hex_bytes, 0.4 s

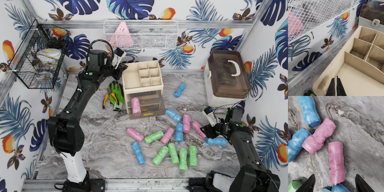R 344 841 369, -26 84 48, 87 -1 48, 63. L -93 648 617, 64 44 63, 69 4 -72, 5. Camera 944, 1 83 56, 100 -1 0

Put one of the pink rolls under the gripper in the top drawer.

7C28038627F98017F75268038048057F47FC80BF15
